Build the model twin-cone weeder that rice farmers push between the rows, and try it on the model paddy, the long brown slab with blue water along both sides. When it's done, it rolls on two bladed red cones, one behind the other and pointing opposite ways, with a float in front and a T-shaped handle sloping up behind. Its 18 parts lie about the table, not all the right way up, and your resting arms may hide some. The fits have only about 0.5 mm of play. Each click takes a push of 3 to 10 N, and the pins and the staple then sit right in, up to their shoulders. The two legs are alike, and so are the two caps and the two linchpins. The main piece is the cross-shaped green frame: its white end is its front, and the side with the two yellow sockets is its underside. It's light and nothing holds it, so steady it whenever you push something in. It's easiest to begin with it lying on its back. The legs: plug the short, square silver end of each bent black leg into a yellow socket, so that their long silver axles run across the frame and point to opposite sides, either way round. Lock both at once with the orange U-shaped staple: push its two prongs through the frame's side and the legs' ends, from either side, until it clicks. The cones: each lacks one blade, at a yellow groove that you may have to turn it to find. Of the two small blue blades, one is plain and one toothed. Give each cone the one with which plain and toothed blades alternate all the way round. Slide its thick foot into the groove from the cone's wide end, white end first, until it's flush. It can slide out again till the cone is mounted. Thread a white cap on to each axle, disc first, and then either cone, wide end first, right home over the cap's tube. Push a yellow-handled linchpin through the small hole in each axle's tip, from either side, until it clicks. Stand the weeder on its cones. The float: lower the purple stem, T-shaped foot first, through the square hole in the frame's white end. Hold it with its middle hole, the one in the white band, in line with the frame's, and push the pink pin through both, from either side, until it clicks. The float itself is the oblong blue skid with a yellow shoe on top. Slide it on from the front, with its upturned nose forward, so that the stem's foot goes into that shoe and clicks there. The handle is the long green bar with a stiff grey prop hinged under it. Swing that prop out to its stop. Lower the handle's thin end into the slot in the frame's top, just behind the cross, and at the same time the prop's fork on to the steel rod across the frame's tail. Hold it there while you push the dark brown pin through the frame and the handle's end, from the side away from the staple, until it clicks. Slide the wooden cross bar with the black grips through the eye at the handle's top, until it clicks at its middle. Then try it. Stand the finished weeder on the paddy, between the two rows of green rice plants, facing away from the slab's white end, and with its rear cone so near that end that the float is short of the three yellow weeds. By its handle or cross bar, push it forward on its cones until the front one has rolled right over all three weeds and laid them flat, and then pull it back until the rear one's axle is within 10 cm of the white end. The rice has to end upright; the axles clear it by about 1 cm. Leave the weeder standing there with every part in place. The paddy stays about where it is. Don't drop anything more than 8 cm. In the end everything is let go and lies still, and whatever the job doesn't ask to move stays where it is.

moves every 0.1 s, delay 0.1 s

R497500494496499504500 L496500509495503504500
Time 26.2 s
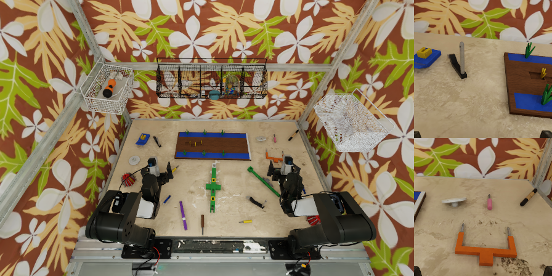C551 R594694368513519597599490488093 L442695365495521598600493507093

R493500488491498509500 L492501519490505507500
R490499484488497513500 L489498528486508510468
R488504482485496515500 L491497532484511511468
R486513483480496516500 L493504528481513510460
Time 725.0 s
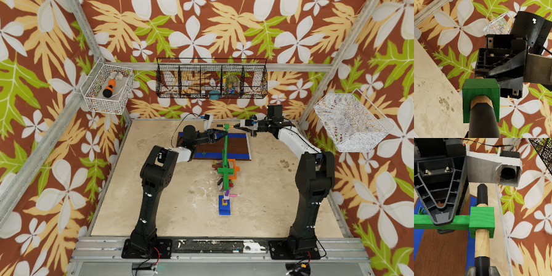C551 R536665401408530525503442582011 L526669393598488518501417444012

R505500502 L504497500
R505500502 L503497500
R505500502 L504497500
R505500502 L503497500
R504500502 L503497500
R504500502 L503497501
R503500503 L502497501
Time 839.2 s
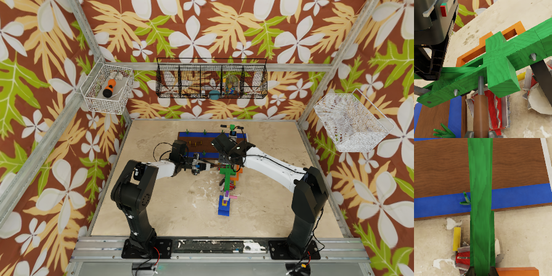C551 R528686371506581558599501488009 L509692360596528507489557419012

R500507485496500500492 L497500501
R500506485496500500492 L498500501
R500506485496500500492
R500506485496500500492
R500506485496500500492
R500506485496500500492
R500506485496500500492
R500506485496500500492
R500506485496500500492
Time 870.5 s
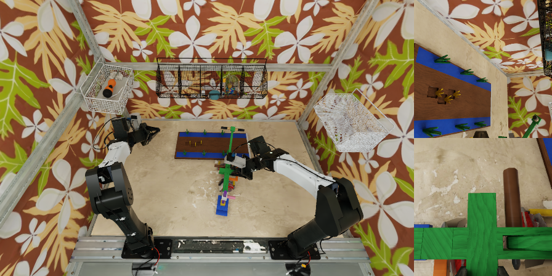C551 R530692350436576510516500599022 L441669398564534569544410503000

R500476500
R499471502
R498462503503499503490
R497453505505499504490
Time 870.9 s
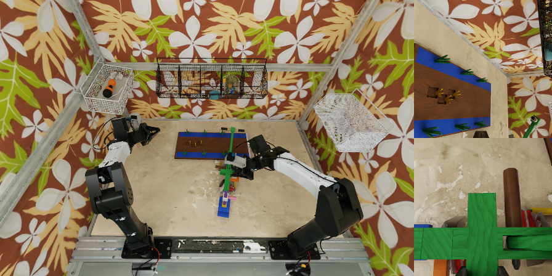C551 R532690349439579507516505599022 L441669398564534569544410503000

R495445506506499505490
R494440507508499506490
R495438507508499506490
R496439505507498506490
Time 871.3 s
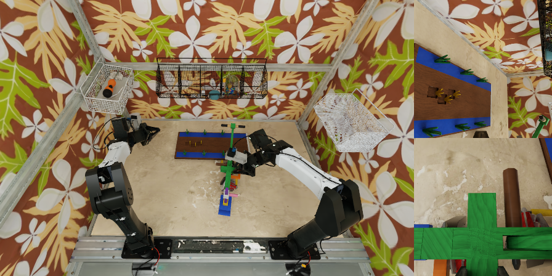C551 R532681350439579506517505598022 L441669398564534569544410503000

R496450503507498506490
R496463503507498506490
R497474502506498505490
R497476502506498506490
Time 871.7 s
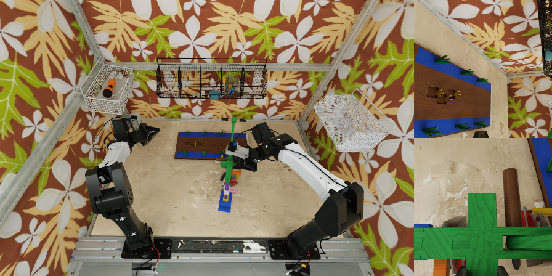C551 R532674349439579506517505598022 L441669398564534569544410503000

R496475505507498506490
R495474506508498507490
R494474507509498507490
R494474507509498507490
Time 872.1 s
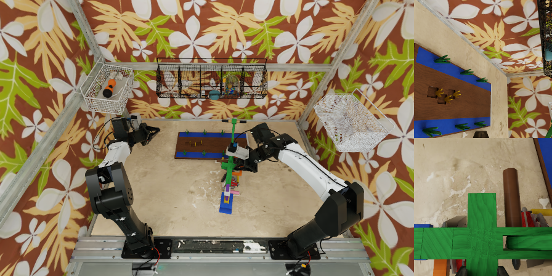C551 R532675349440580505517506598022 L441669398564534569544410503000

R494474508509498507490
R495473509510503509490
R496472510512508510490
R496472512514512512490
R497467513517514513490
R496460517518516513490
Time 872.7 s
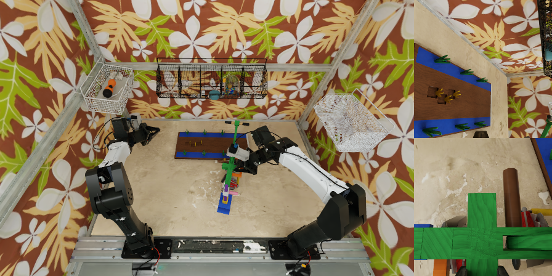C551 R533678348440580511527507596022 L441669398564534569544410503000

R496456522518517512490
R497455526517518511490
R499456527516519510490
R500458526515520510490
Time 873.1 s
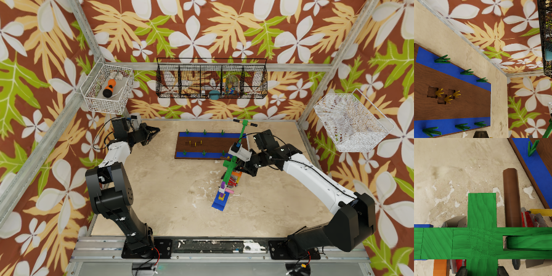C551 R534676350442578523543505590022 L441669398564534569544410503000

R501457526515520510490
R502456527516520510490
R502454528516520510490
R503453529517520510490
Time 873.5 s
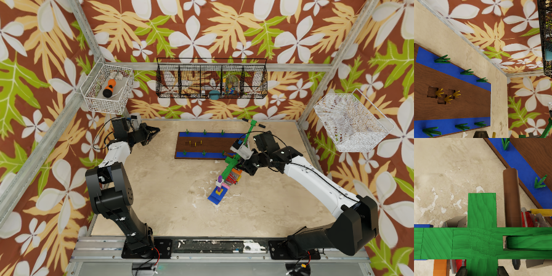C551 R536676353448579533559505580022 L441669398564534569544410503000

R503453529517520510490
R503452530518520510490
R504452530518520509490
R504451531518520509490
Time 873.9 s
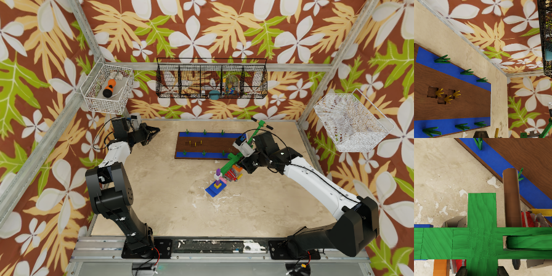C551 R538676356456580541573505568022 L441669398564534569544410503000

R505451532518520509490
R505450534519520509490
R504449537519521509490
R504448540519521509490
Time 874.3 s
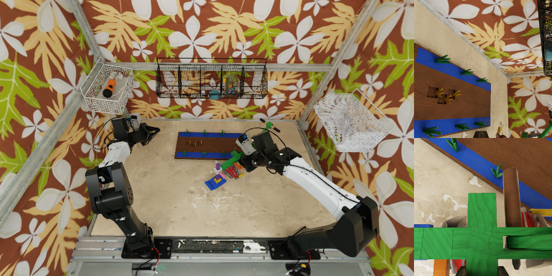C551 R542677359466581548585504553022 L441669398564534569544410503000

R503447543519522509490
R503447547519523509490
R504447549519523509490
R505448551519523508490
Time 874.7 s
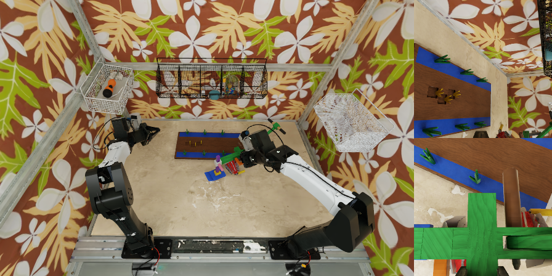C551 R543676365474581553592504538022 L441669398564534569544410503000

R506449551519523507490
R508449553519523507490
R509450553519522506490
R510450553518521506490
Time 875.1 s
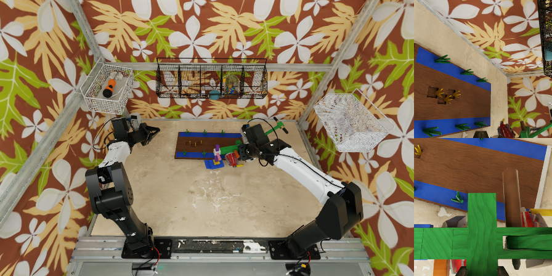C551 R543675374483580558597504522022 L441669398564534569544410503000

R510451553518520505490
R511451553517518504490
R512451554517516504490
R512452553517514503490
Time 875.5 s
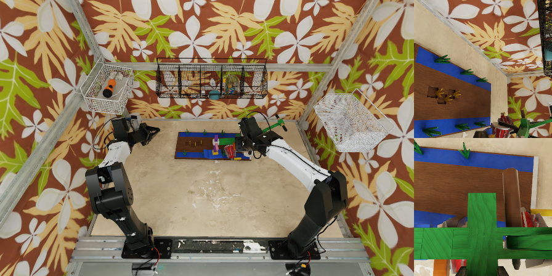C551 R542675386491579560599505509022 L441669398564534569544410503000

R511453551517512503490
R511454548517511502490
R510455545517509502490
R511454539517508502490
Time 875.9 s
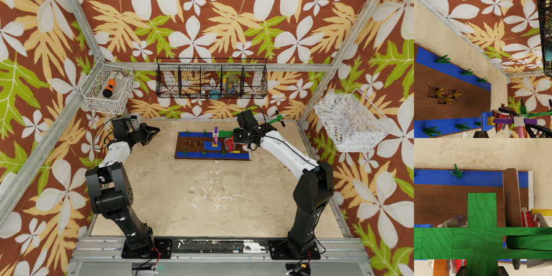C551 R542675394493579561600505504022 L441669398564534569544410503000

R510455535517507501490
R509455533517507501490
R507455532518506502490
R508454531518506502490
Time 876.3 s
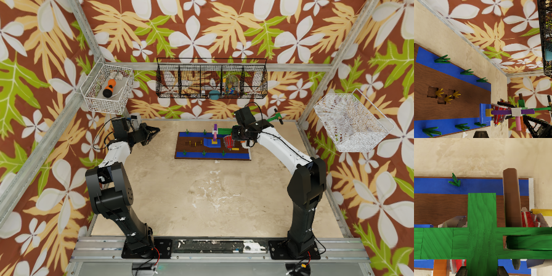C551 R541677399494580560600505503022 L441669398564534569544410503000

R507454529518506502490
R505453529518506502490
R505453529518506502490
R504454527518506502490
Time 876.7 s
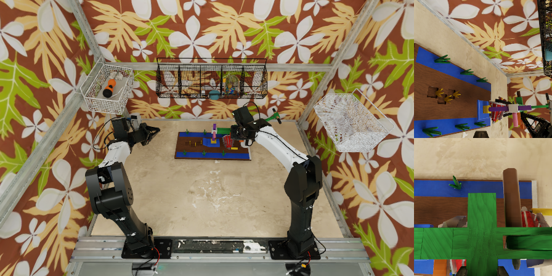C551 R540678401494580560600505503022 L441669398564534569544410503000

R506453525518506502490
R507452523518506502490
R509451523518506502490
R509450523518506502490
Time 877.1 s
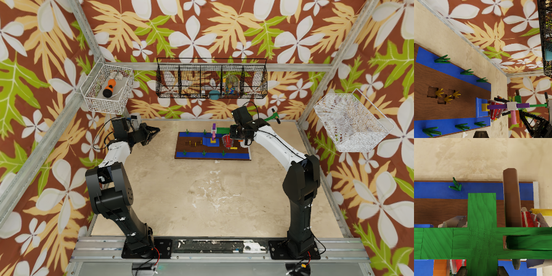C551 R540679401495580560600505502022 L441669398564534569544410503000

R509450523518506502490
R508450523518505502490
R508450523518505502490
R508451523518505502490
R508451522518505502490
R509453524519506501490
R510456526520507501490
R511458527520508500490
R511461528521508500490
R510462527520507501490
R511465527520508500490
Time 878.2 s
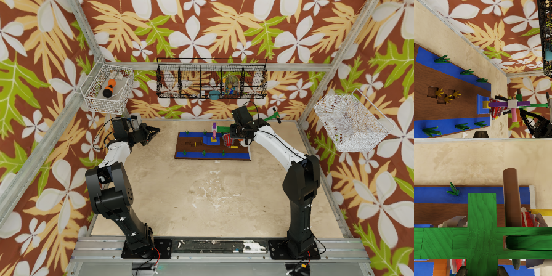C551 R540679403497578562600504501022 L441669398564534569544410503000

R511464527520508500490
R510462527520507501490
R511462528520508501490
R511463528520508500490
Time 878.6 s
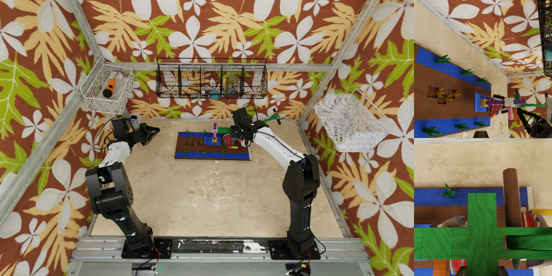C551 R541681403498578563600502500022 L441669398564534569544410503000

R510462527520508500490
R510461526520507501490
R510459524519507501490
R509457524519506501490
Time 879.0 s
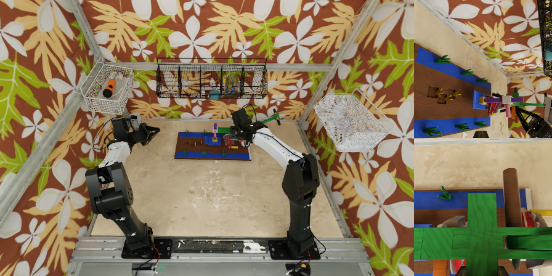C551 R541682404500577564600501498022 L441669398564534569544410503000

R509455524519506502490
R509455524519506502490
R509456523519506502490
R509456523518506501490
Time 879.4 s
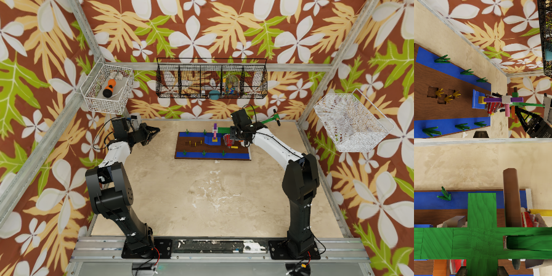C551 R541682405500576565600502498022 L441669398564534569544410503000

R509456522518506501490
R509455522518506501490
R509455523518506501490
R510455523518506501490
R509455522518506501490
R509455523518506501490
R509455523518506501490
R510455523518506501490
R509459523518506501490
R509462523518506501490
R509465523518506501490
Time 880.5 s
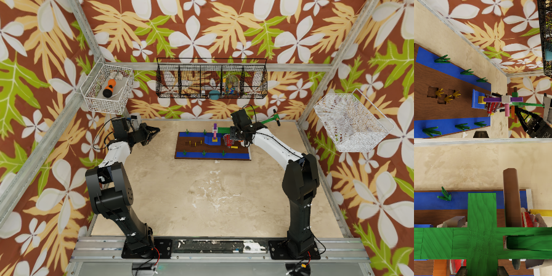C551 R541683405500576565600502498022 L441669398564534569544410503000

R509468523518506500490
R509467523518506500490
R508464524519506501490
R507463525519505501490
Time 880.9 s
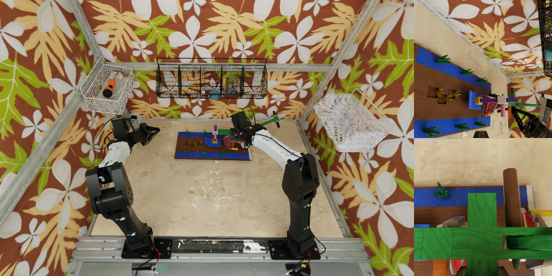C551 R542686404501577564600501498022 L441669398564534569544410503000

R507462525519505501490
R506462524518505501490
R506463523518505501490
R505466521516505501490
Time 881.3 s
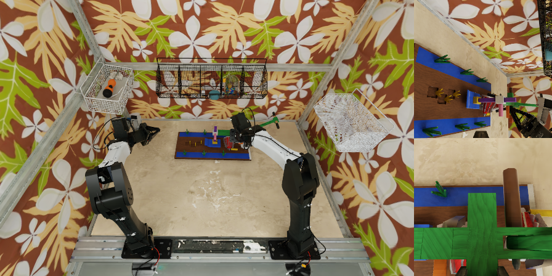C551 R542687404500576564600501498022 L441669398564534569544410503000

R504468519515504501490
R503470517513503501490
R502474516512503501490
R501477514511502501490
R500480512509502501490
R499482511508501501490
R499485509507501501490
R499485509507501501490
R499488508506500501490
R498490507505500501490
R498491506504500501490
R498493505503500501490
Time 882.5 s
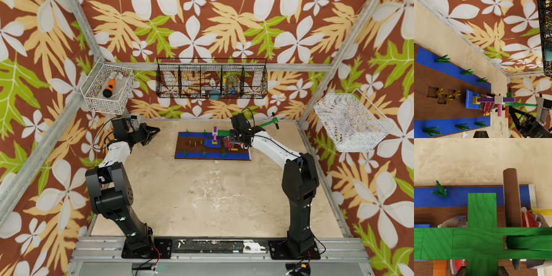C551 R541688404500576565600501498022 L441669398564534569544410503000

R497496504
R498497503502499501490
R498497503
R498497503
R498496504
R498496503
R498497503
R498497503
R498497503
R498496503
R498496503
R498497503
R498497503
R498496503
R498496503
R498497503
R498497503
R498496503
R498497503
R498497503
R499497503
R499497503
R498497503
R498497503
R498497503
R498497503
R498497503
R497498502501500501516
R496500500500499501516
R496500500500499501514
hold
R502497496
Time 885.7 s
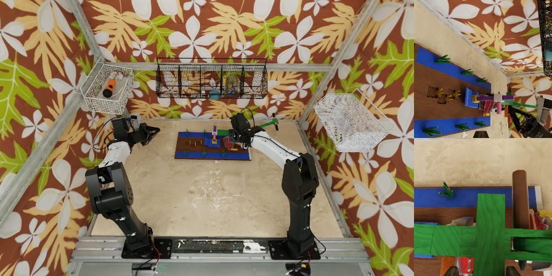C551 R540687405498576565600503500036 L441669398564534569544410503000

R502494492
R502485484
R503476476
R505469473501502501500
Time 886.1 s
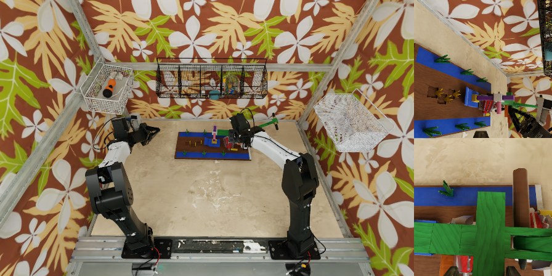C551 R539688403498576564600502500036 L441669398564534569544410503000

R508463474504504502500
R516469482508507506500
R523476490511511508500
R528482498514513510500
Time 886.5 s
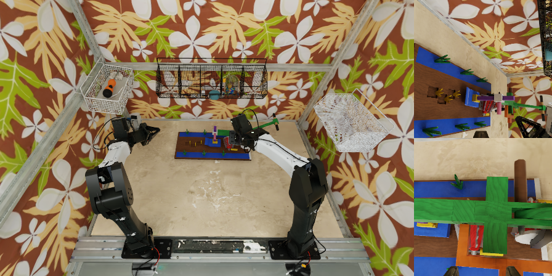C551 R540681395495574567600508499036 L441669398564534569544410503000

R528480505517514512500
R530475509519515513500
R532470512521516514500
R531467512522516514500
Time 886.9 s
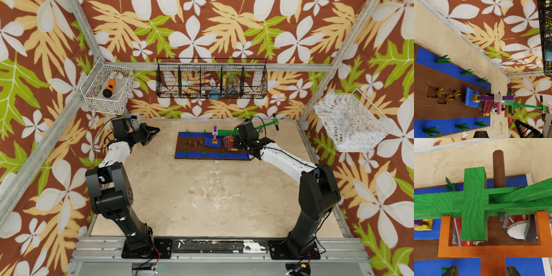C551 R545683394493566575598519492036 L441669398564534569544410503000

R531467511522516514500
R531468511522516514500
R532468510522516515500
R532468510522516515500
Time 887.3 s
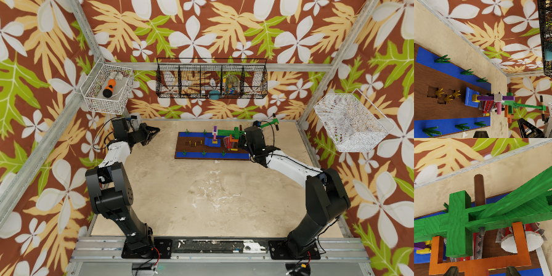C551 R550681396493553584593534486036 L441669398564534569544410503000

R533468509522516515500
R532467508523515515500
R533467507523515515500
R533467507523514515500
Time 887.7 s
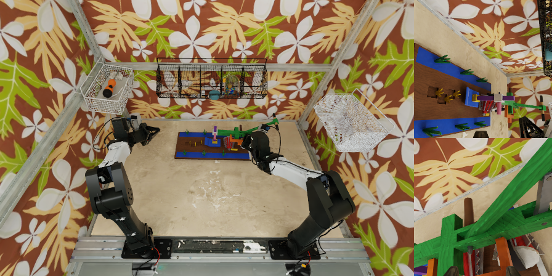C551 R556680397496539592586548483036 L441669398564534569544410503000

R533466506523514516500
R533466506523514516500
R533468505523514516500
R534470504523513516500
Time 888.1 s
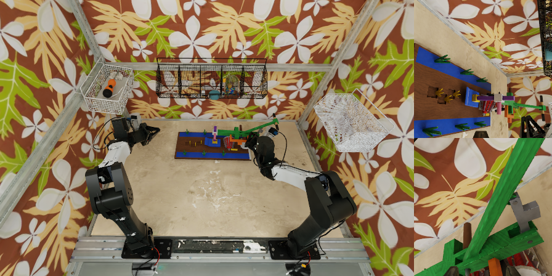C551 R562676398499522597577562486036 L441669398564534569544410503000

R534475504522513515500
R528483504515511511500
R526486503513510510500
R524487502513509510500
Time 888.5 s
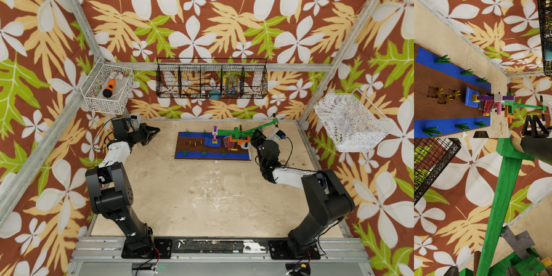C551 R567671399504507600568573493036 L441669398564534569544410503000

R526490501512509509500
R523495501508508507500
R522494501508508506500
R522493501508508506500
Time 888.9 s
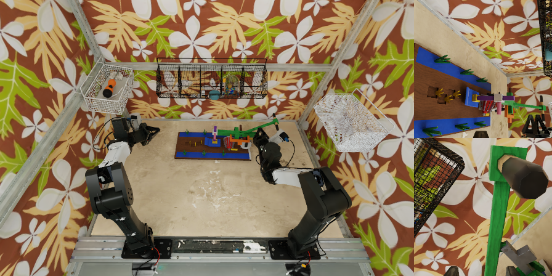C551 R570669400506497600562579498036 L441669398564534569544410503000

R523496501508508506500
R524498500508508507500
R521497500506508506500
R518497499504507504500
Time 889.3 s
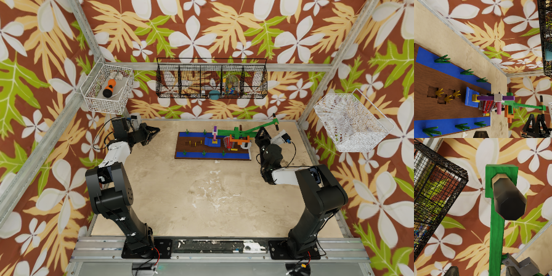C551 R573668400509491599557582502036 L441669398564534569544410503000

R516497499502506502500
R515500500501506501500
R515502500500506501500
R514504500499506501500
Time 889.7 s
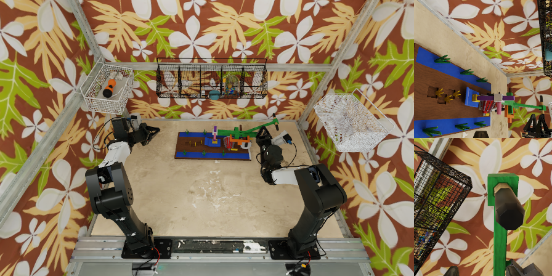C551 R573666400510487599556583505036 L441669398564534569544410503000

R514505501498506500500
R514505501498505500500
R514505501498505500500
R514505501498505500500
R514505501498505500500
R513505501498505500500
R513505501498505500500
R513505500498505500500
R513505501498505500500
R513505501498505500500
R513505501498505500500
R513505501498505500500
R513505501498505500500
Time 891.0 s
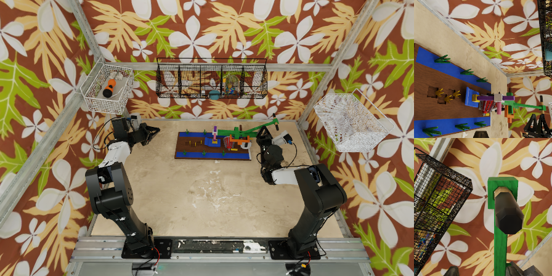C551 R574666400511487599556583505036 L441669398564534569544410503000

R511505500498505500500
R507505500498504500500
R504505500
R502505500
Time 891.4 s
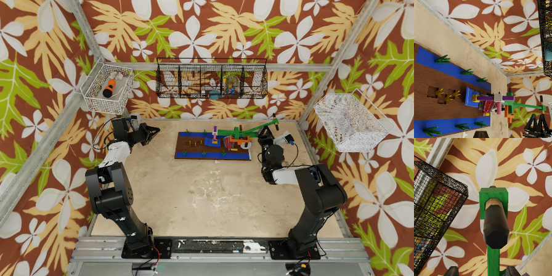C551 R576666400514487598556583502036 L441669398564534569544410503000

R501505500
R501505500
R501505500
R504506506498502499500
R507506512497504498500
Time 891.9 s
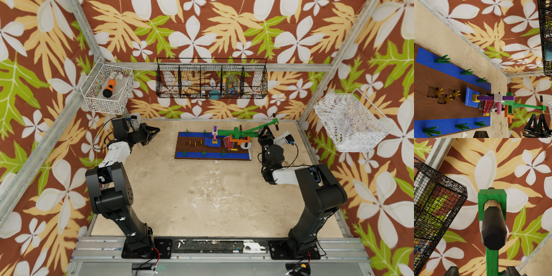C551 R577667400515488598556583502036 L441669398564534569544410503000

R509505516497505498500
R508498518498505498500
R505494514499504498500
R504495512499502498500
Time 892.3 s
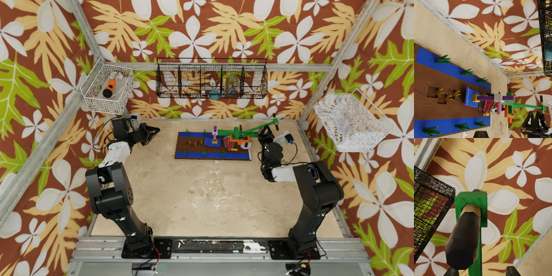C551 R579669404519490598556583497036 L441669398564534569544410503000

R503497511
R503497512
R502496512
R501495512
